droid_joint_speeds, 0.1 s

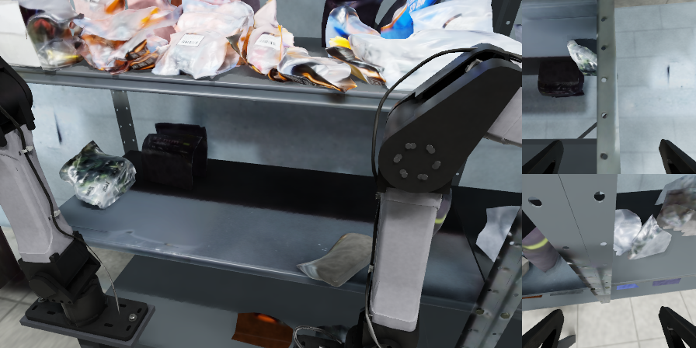R joints -99 85 70 -77 -53 -94, 101 -491 203, 80 -9 -60, -11 -99 0, 92. L joints 95 93 83 -87 55 -78, 110 509 230, 82 0 -58, 2 100 3, 92. Camera -329 -153 531, 84 19 -51, 22 -97 0

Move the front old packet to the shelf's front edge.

[0.04, -0.50, -0.49, -0.07, 0.08, 0.00, 0.00, 0.00, 0.00, 0.00, 0.00, 0.00, 0.00, 0.00]
